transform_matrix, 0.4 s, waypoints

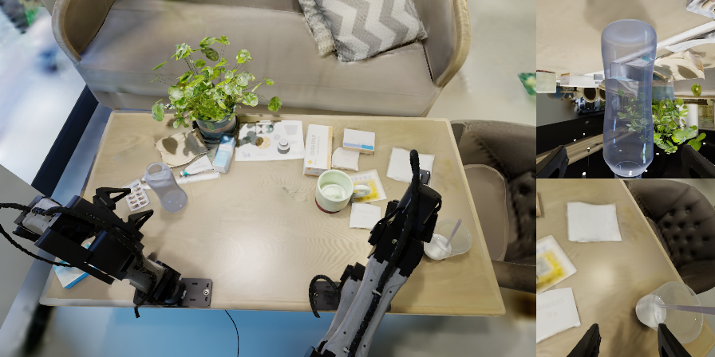R 164 -366 178, 53 -53 -66, -45 -84 32, 48. L 194 319 139, 67 -57 -48, 64 77 -1, 92. Camera -148 -42 905, 48 3 -88, 3 -100 -2
right matrix: 0.722 -0.447 0.528 0.164 -0.126 -0.835 -0.535 -0.366 0.680 0.319 -0.660 0.178; gripper: 0.048
left matrix: -0.375 0.638 0.672 0.194 0.296 0.770 -0.566 0.319 -0.879 -0.013 -0.478 0.139; gripper: 0.092

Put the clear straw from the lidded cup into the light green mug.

right matrix: 0.405 -0.821 0.403 0.110 -0.341 -0.545 -0.766 -0.423 0.849 0.173 -0.500 0.183
left matrix: -0.373 0.635 0.677 0.194 0.296 0.772 -0.562 0.320 -0.879 -0.009 -0.476 0.142; gripper: 0.093
